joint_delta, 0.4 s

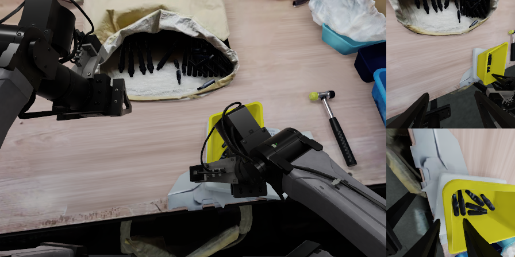R joints 33 70 48 -55 7 -62, 203 -115 88, 24 2 -97, 97 8 24, 42. L joints -6 82 84 -75 16 -6, 289 160 220, 25 -29 -92, -8 -96 28, 82. Camera -8 0 698, 47 -2 -88, 0 -100 2

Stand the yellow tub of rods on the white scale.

R516472627336491515499
